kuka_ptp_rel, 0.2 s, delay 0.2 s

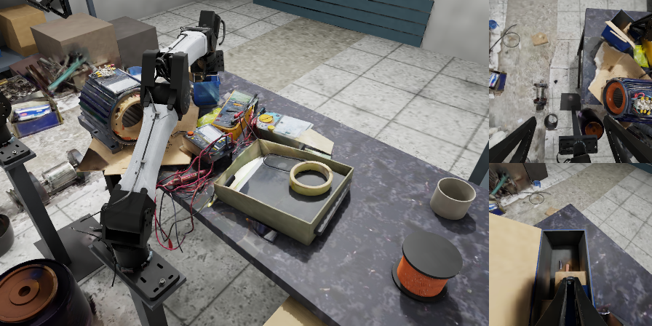R joints 29 155 149 -40 -11 -13, 577 53 90, 50 50 -71, 71 -70 1, 13. L joints 12 78 97 -83 7 11, 279 341 293, 45 -2 -89, -1 -100 2, 95. Camera -205 -760 635, 59 50 -64, 64 -76 0

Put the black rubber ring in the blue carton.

R: PTP_REL {A1 -0.03, A2 0.08, A3 -1.16, A4 0.83, A5 -0.15, A6 0.06}
R: GRIP(9.1)
